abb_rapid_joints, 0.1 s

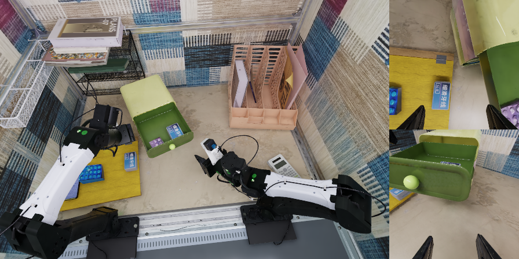R joints 59 51 18 13 20 6, 215 -70 173, 75 58 -32, 61 -79 1, 50. L joints -19 69 67 -56 -10 -28, 294 234 224, 55 -2 -84, 17 -98 13, 72. Camera -150 -21 901, 55 -3 -84, -10 -100 -2
T_ROB_R: MoveAbsJ [58.7,51.1,18.4,13.5,19.9,5.8], vmax, fine, tool0;
T_ROB_R: g_MoveTo 49.6;
T_ROB_L: MoveAbsJ [-19.0,68.5,67.1,-55.7,-10.2,-28.3], vmax, fine, tool0;
T_ROB_L: g_MoveTo 72.5;

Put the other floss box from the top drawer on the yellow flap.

T_ROB_R: g_MoveTo 50.4;
T_ROB_L: MoveAbsJ [-27.9,76.6,81.3,-68.9,-14.8,-40.8], vmax, fine, tool0;
T_ROB_L: g_MoveTo 72.7;
